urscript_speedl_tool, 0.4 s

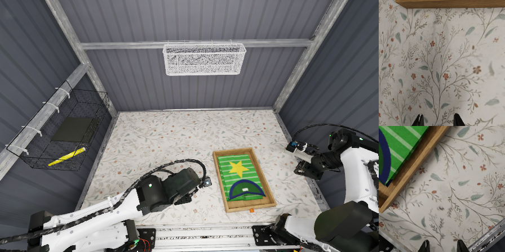R 452 620 272, -18 97 18, 70 0 72, 25. L -12 623 218, 31 82 47, 25 41 -88, 28. Camera 794, -1 77 64, 100 1 0

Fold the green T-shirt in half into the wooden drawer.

halt
